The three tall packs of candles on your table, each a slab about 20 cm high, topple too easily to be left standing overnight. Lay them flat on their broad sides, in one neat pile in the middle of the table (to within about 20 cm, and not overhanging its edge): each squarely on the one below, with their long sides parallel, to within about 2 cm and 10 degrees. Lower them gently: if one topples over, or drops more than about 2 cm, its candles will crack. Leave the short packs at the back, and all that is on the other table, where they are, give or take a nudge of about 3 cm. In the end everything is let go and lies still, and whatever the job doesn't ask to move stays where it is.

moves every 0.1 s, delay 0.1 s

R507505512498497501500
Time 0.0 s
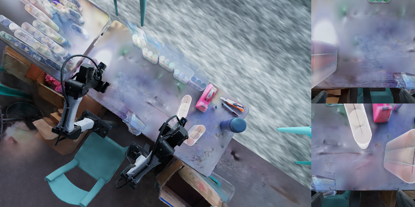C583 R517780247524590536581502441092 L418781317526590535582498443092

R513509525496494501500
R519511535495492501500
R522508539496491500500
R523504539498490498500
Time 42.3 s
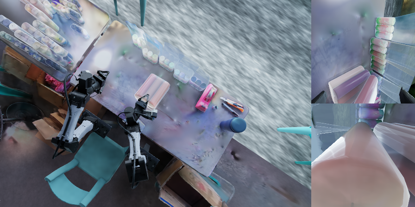C583 R480812297550534579486594468047 L419795323540572557542431559092

R504475503508503500490
R502477503507501501490
R501482503505500501490
R500486502504500501490
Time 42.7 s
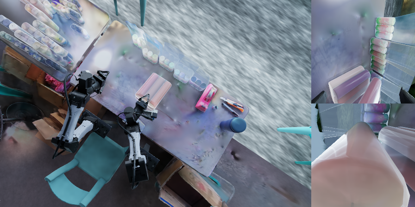C583 R481809297553530579486595473047 L419795323540572557542431559092

R499493502
hold
R499502500
R499502500
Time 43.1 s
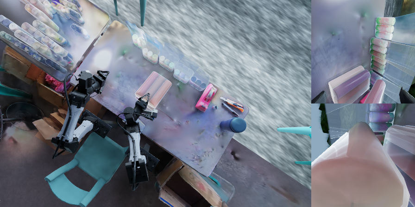C583 R481805297554528580486596476047 L419795323540572557542431559092

R498510502
R497517503
R497523503
R498534500494499500490
R499542497491499499490
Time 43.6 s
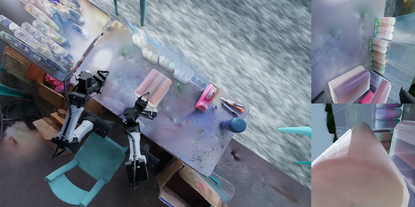C583 R481803299554523581485597483047 L419795323540572557542431559092

R499542496491499499490
R499541495491499499490
R499538494491499499490
R499538493492499499490
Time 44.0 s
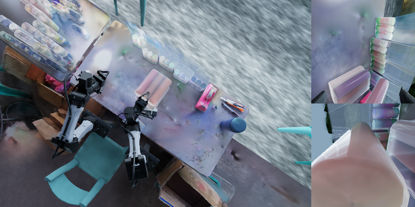C583 R481806300554523581485597482047 L419795323540572557542431559092

R499538493492499499490
R499539493491499499490
R499538493491499499490
R499535493491499499490
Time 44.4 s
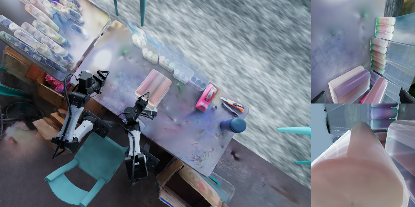C583 R481808300554523581485597483047 L419795323540572557542431559092

R499532493492499499490
R499531493492499499490
R499531493492499499490
R499532493491499499490
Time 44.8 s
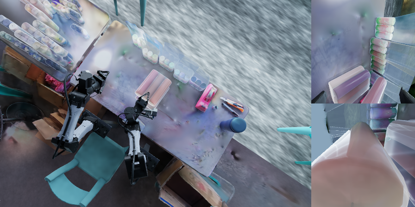C583 R481809300554523581485597483047 L419795323540572557542431559092

R499528494492499499490
R499517496495499500490
R498506498
hold
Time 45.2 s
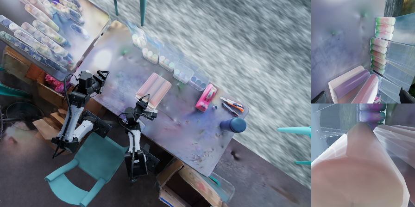C583 R481816298554528579486596476047 L419795323540572557542431559092

hold
hold
hold
hold
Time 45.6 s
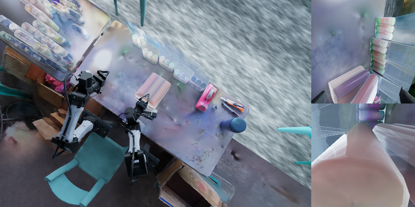C583 R481816298553528580486596475047 L419795323540572557542431559092

hold
hold
hold
R501502500499500501540
R501505500497500502540
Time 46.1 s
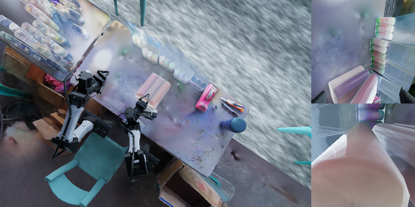C583 R480816298553529580485596475052 L419795323540572557542431559092

R501509501492500505535
R501516503486499507506
R501518505483499511500
R502519507481498514500
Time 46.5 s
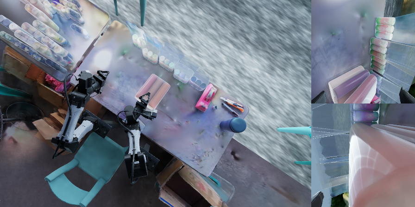C583 R481817298553538576481593468091 L419795323540572557542431559092

R500519507481497516500
R498520507480496517500
R492520499485494512500
R487522491490493508500
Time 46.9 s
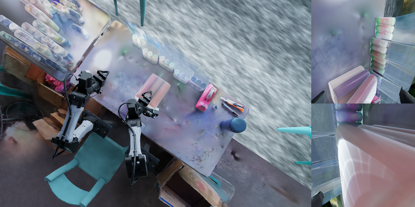C583 R482818299546556568469583452091 L419795323540572557542431559092

R484523482491493505500
R484522474491493503500
R483522469491493502500
R484523469491492501500
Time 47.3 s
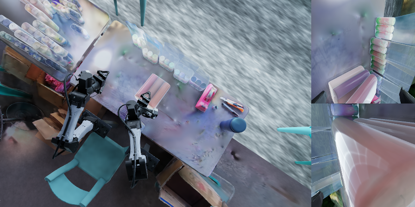C583 R478817296540558570468581451092 L419795323540572557542431559092

R487521471490493501500
R489518473490494500500
R494506475491494500500
R498504473488493499500
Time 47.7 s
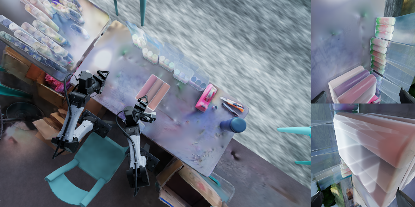C583 R474813290536557574469582452092 L419795323540572557541431559092

R504496473486490499500
R507483477486488500500
R504492486488489501500
R497510495489490501500
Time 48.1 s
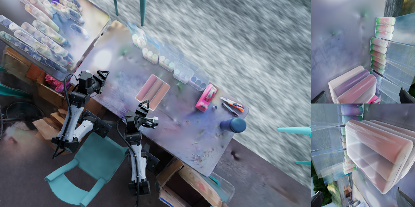C583 R478800282534557575473582449092 L419795323540572557541431559092

R493531497486492501500
R494537497485493501500
R495537496485495501500
R496537496485495501500
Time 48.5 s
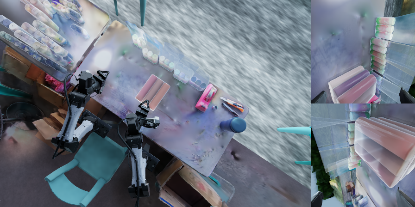C583 R477797282531557577475582449092 L419795323540572557541431559092

R496531497488496501500
R497521497492497501500
R498515496495499500500
R500510497497500500500
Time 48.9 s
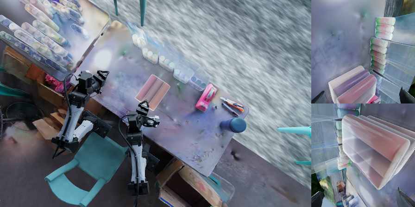C583 R476803281527564572476577441092 L419795323540572557541431559092

R501506498
R501503499
R501502499
hold
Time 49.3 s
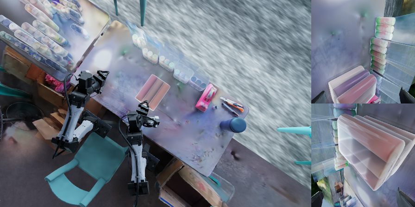C583 R476805281527565571476576439092 L419795323540572557541431559092

hold
hold
hold
hold
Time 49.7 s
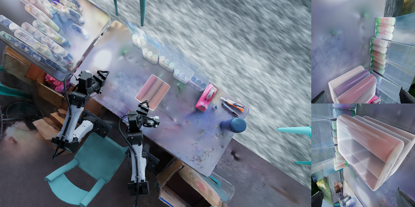C583 R476806281527565571476576439092 L419795323540572557541431559092

hold
hold
hold
hold
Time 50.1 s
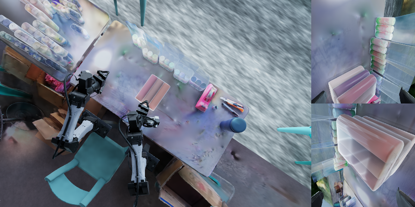C583 R476806281527566571476576439092 L419795323540572557541431559092

hold
hold
hold
hold
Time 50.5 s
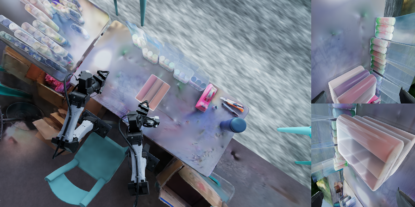C583 R476806281527566571476576439092 L419795323540572557541431559092

done
